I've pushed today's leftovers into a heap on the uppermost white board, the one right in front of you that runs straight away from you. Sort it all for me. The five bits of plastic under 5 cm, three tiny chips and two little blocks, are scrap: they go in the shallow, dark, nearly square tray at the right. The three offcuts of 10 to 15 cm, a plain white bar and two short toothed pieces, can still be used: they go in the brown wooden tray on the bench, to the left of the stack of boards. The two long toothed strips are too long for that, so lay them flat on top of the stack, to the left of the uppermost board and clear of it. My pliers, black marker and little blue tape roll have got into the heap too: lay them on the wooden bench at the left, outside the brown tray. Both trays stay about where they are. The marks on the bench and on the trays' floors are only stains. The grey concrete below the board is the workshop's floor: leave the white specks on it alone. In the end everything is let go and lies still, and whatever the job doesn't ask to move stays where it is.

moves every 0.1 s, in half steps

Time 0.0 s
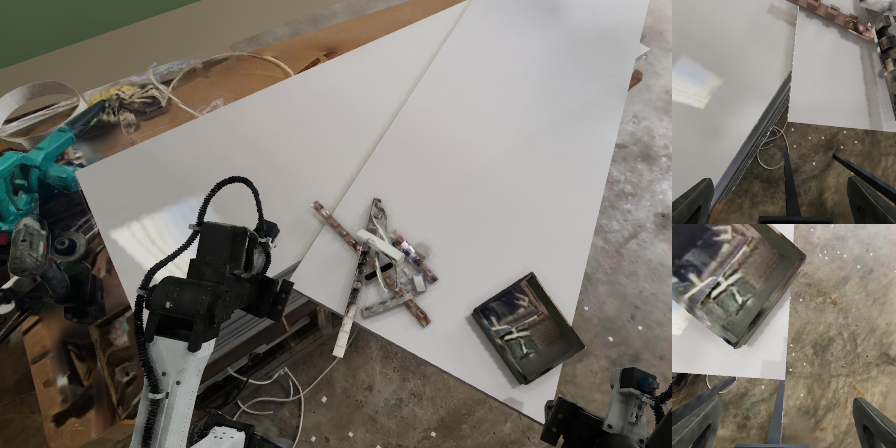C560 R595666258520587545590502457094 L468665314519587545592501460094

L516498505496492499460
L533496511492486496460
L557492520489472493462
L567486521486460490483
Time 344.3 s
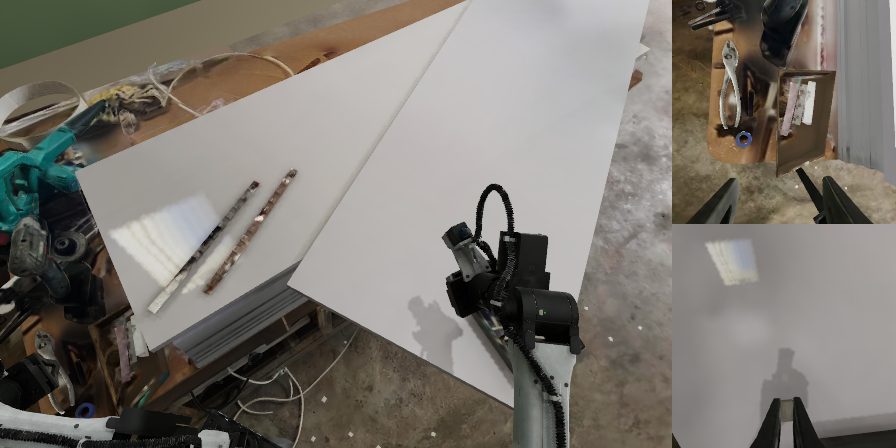C560 R556670318479583552592498540009 L371678276479586545582490557059

R576498441486516494500
R578502436482518495500
R580504433480518496500
R581502431481518493500
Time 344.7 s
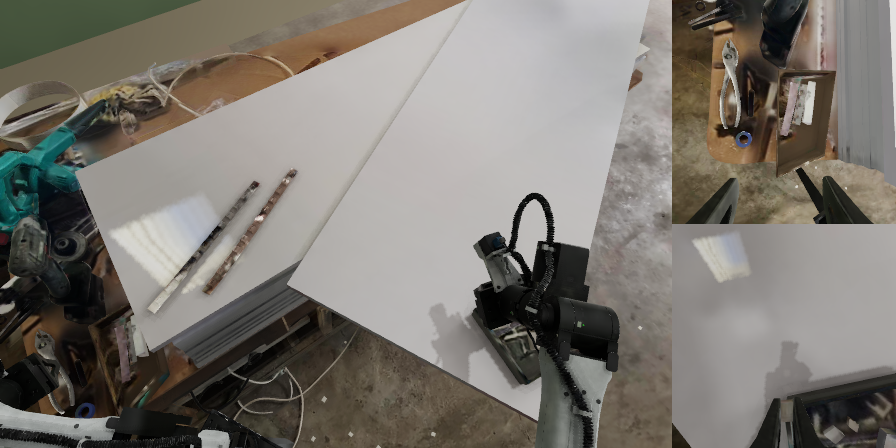C560 R568670311484586548595501530009 L371678276479586545582490557059

R580496429485518492500
R580490427489518491500
R555490441491512490500
R547518450489512491500
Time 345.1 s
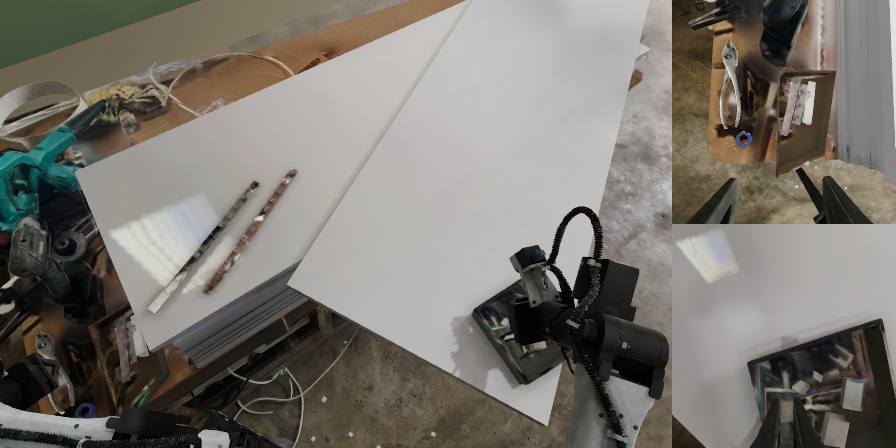C560 R580668303490587548598500520009 L371678276479586545582490557059

R544546461485514492500
R537548472486512494500
R531542492495512491500
R521538502501510489500
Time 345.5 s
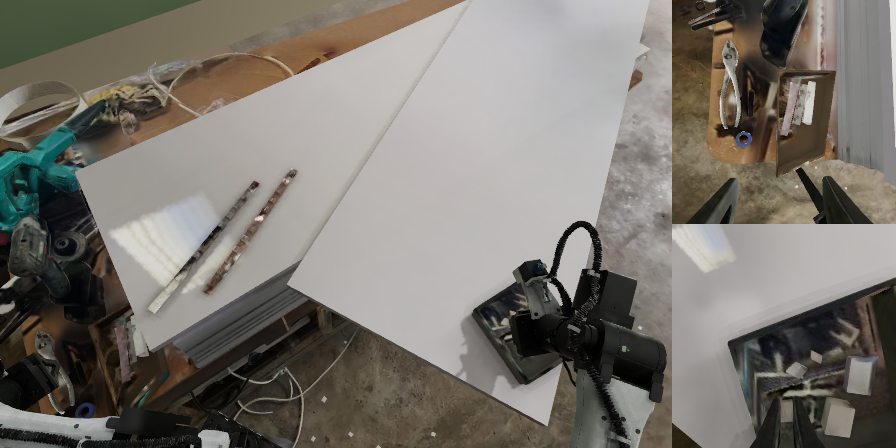C560 R582676299491591541599502517009 L371678276479586545582490557059

R513532502501508491500
R514526506503508491500
R515522508506508492500
R514524504504508492500
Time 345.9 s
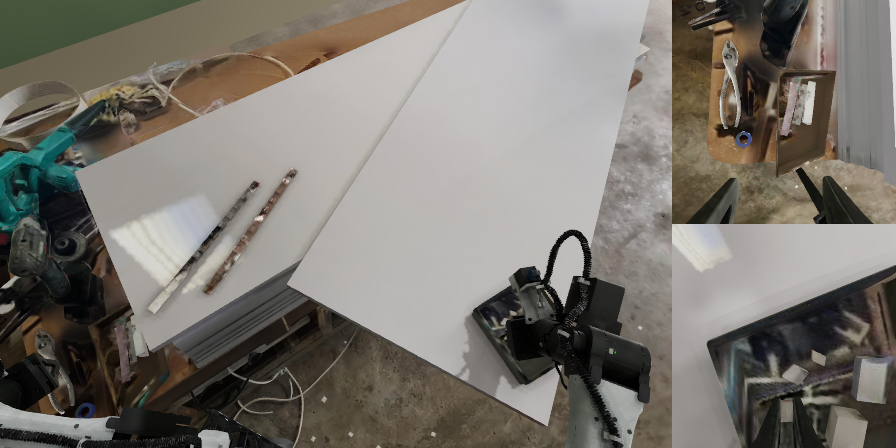C560 R583682298493591541599501515009 L371678276479586545582490557059

R514520504502506493500
R514516504502506493500
R511512503502506493500
R510516497499504496500
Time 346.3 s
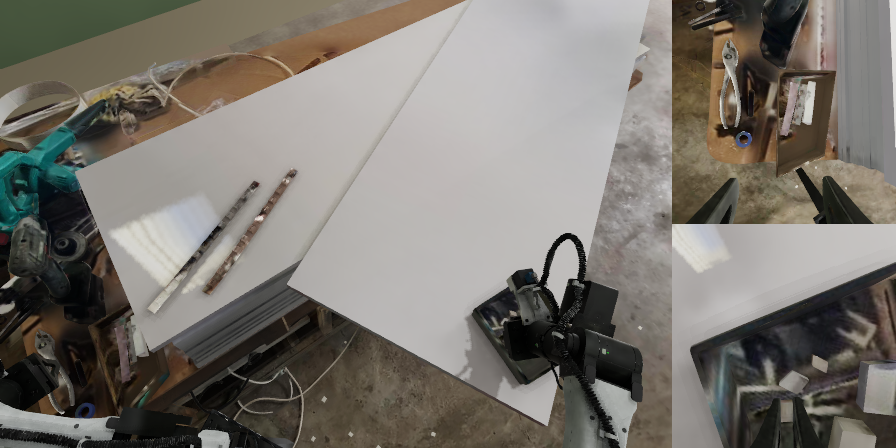C560 R583684299493591542599501514009 L371678276479586545582490557059

R509514495495504497500
R506516494492504500500
R506514494492504500517
R505514494492504500517
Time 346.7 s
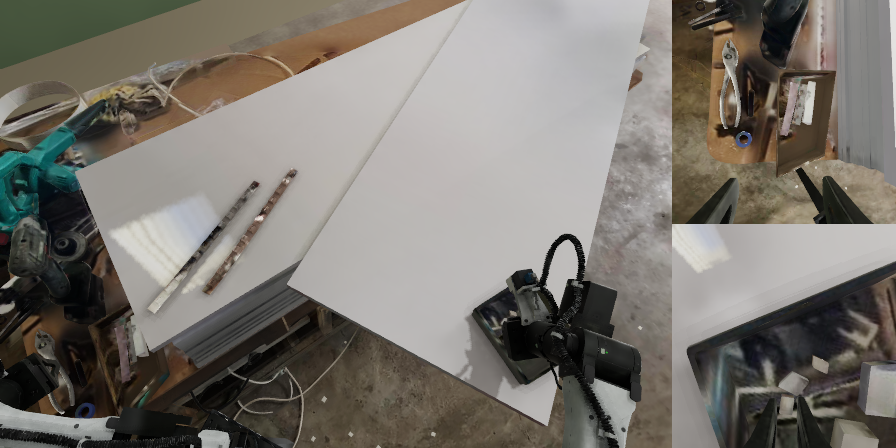C560 R583685299493591542599501514020 L371678276479586545582490557059

R505514494494502500511
R503514495492502500500
R505514494492502500500
R503514495492502500500
R503514495492502500500
R503514495492502500500
R503514495494502500500
R503514495494502500500
R503514495494502500500
R503514495492502500500
R503514495492502500500
R503514495494502500500
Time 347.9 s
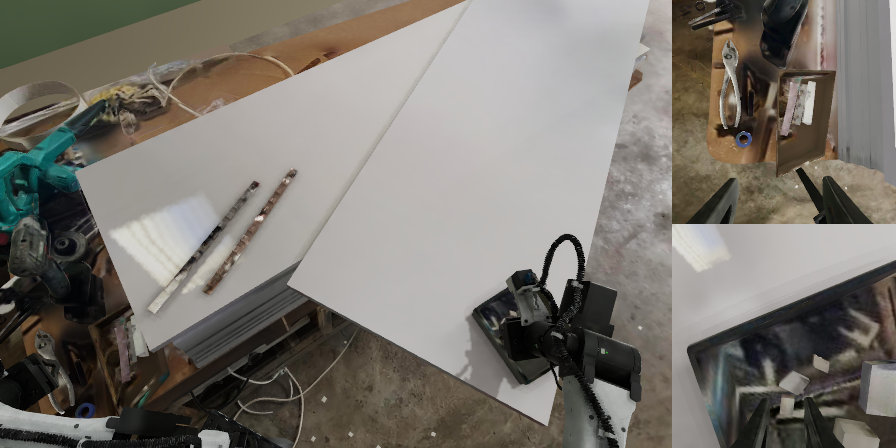C560 R583685299493591541599501514025 L371678276479586545582490557059

R503512497494502500500
R503512497494502500500
R503512497494502500500
R503512497494502500500
R505512496494502500500
R505512496494502500500
R504510499
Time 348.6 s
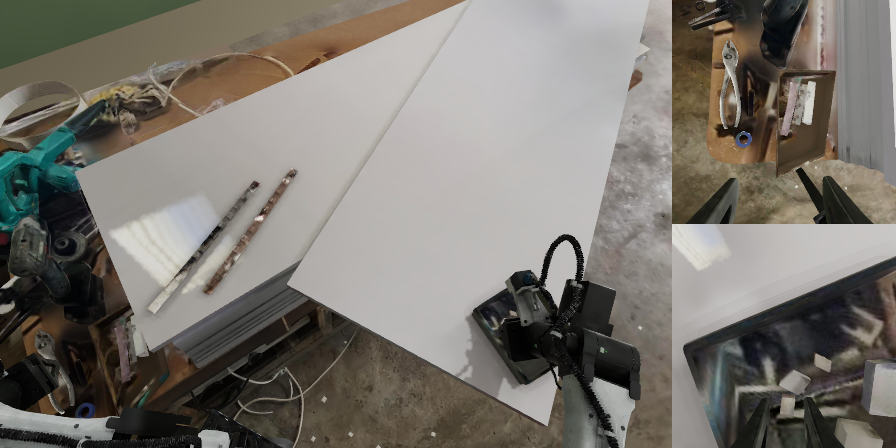C560 R583686298493591540599501514025 L371678276479586545582490557059

R502508499
R503506501
R504506501
R504490499
R505474496
R505448494499506498500
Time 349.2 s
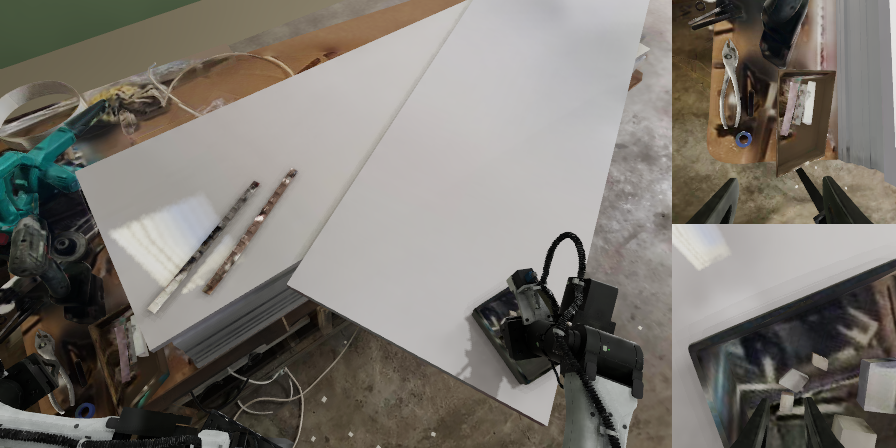C560 R583683299493591540599501514025 L371678276479586545582490557059

R503432491500510500500
R504422480500524500534
R505422469501534502534
R510446445499542504518
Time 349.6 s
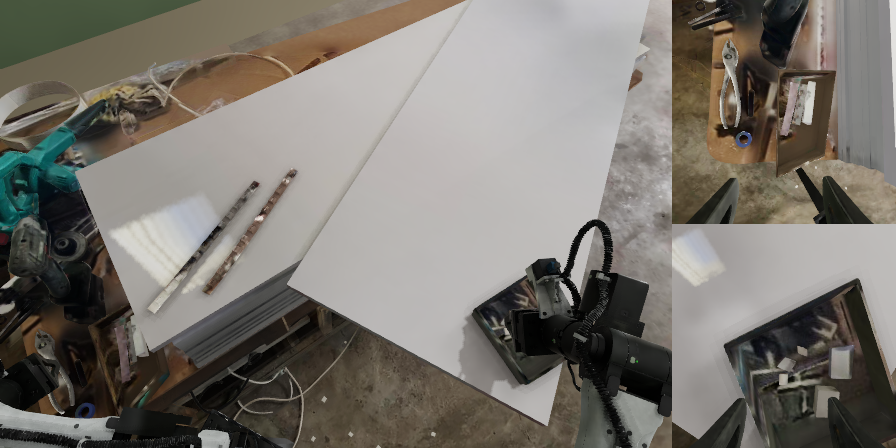C560 R584669298498589546600500504058 L371678276479586545582490557059

R519466427499546504500
R521482414501546502500
R527482406508548500500
R530480409513548496500
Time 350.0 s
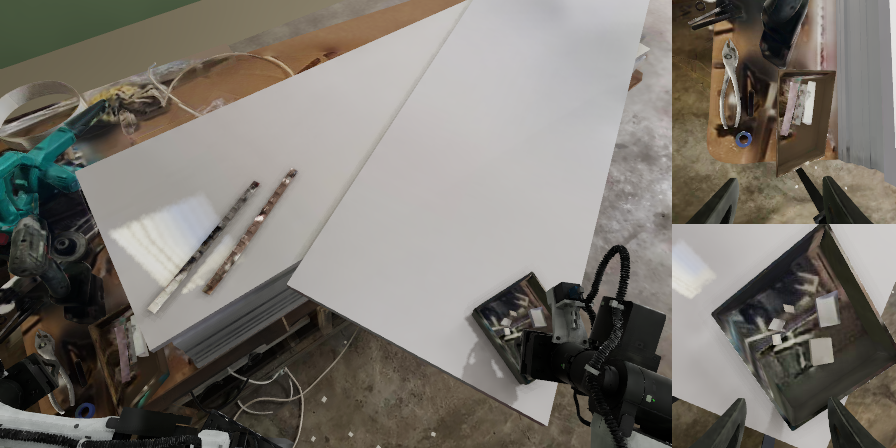C560 R586668285504591542599503483059 L371678276479586545582490557059

R535478424518546492500
R535480451518538490500
R533484465516532491500
R531488471514528491500
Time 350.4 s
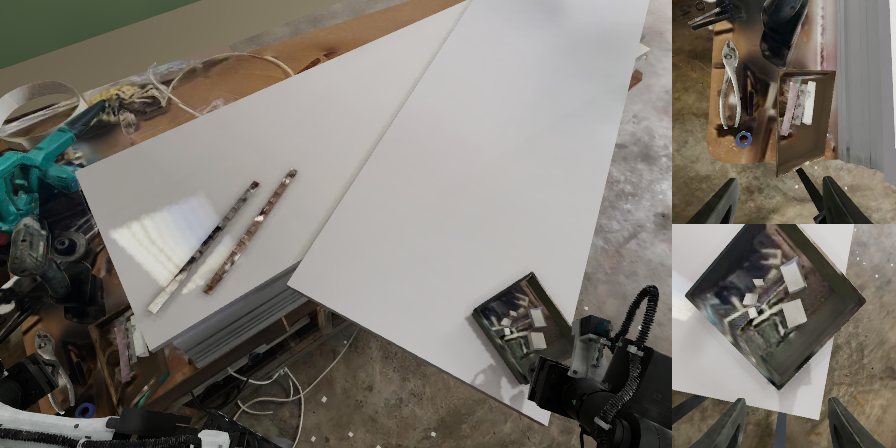C560 R589667275513589544594503467059 L371678276479586545582490557059

R528490470512524492500
R525486473512522490500
R521484481512516490500
R519486486512514490500
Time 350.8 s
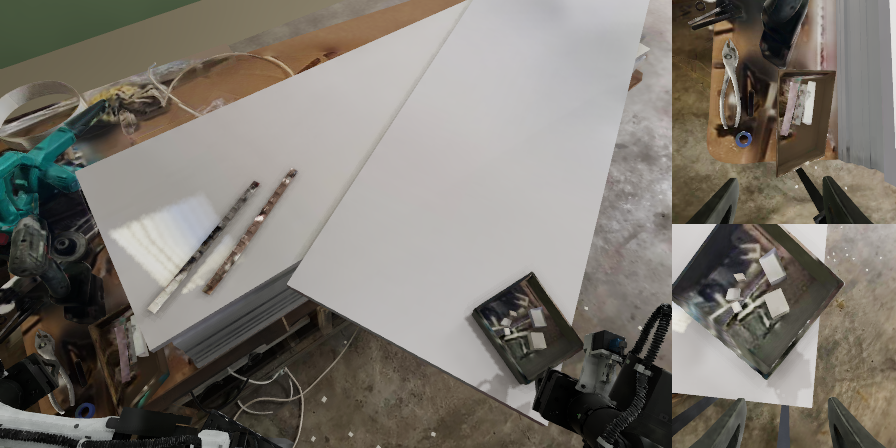C560 R590667270518588544591502459059 L371678276479586545582490557059

R519490486510512491500
R520490483510512491500
R520486483510512491500
R520486483510512493500
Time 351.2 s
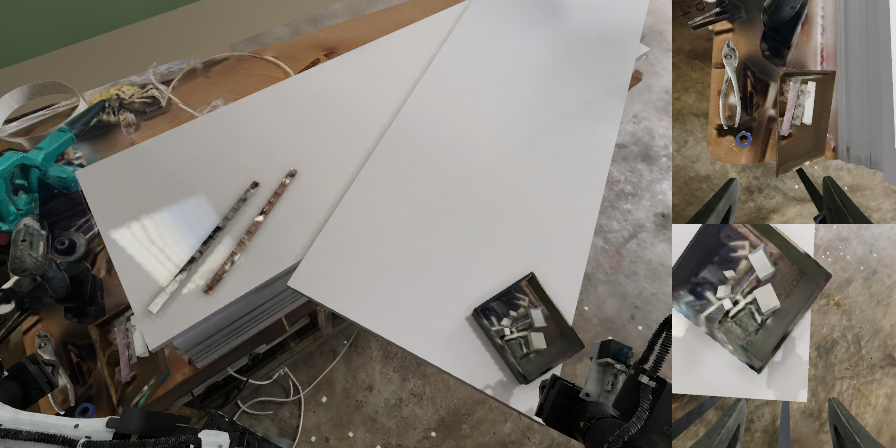C560 R591667268520587544590502456059 L371678276479586545582490557059

R515486489510508493500
R513490494508506493500
R510490499508504493500
R511490501508504493500
